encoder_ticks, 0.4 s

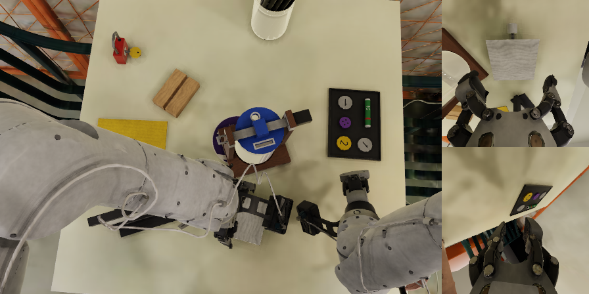R joints 28 -74 -88 -127 -55 41 54, 355 -306 73, 65 -19 -73, 74 37 56, 38. L joints -29 -104 55 -100 -11 -5 -13, 268 -50 68, -5 -25 -97, -98 20 0, 120. Camera 215 -20 915, 23 2 -97, 7 -100 0
2366,1209,1051,603,1422,2513,2659,38,1713,870,2676,907,1923,1987,1898,120

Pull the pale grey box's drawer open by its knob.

2271,1216,1039,556,1240,2623,2794,37,1737,903,2649,906,1955,1993,1861,120
